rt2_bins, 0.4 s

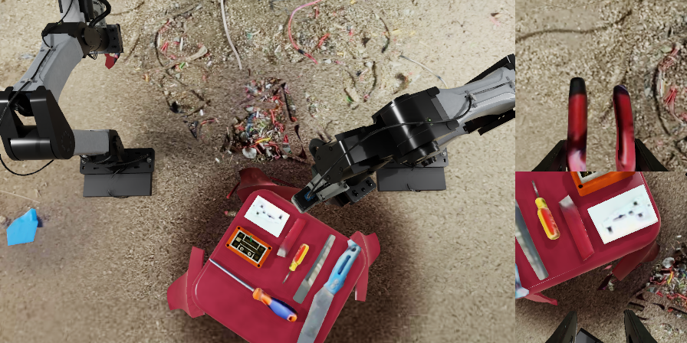R -141 -105 313, -25 34 -91, 83 56 -2, 41. L 311 406 114, 50 3 -87, 4 -100 -1, 54. Camera -255 21 1019, 21 0 -98, -2 -100 0

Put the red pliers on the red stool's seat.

0 173 121 129 128 128 85 70 100 102 152 128 128 99 221
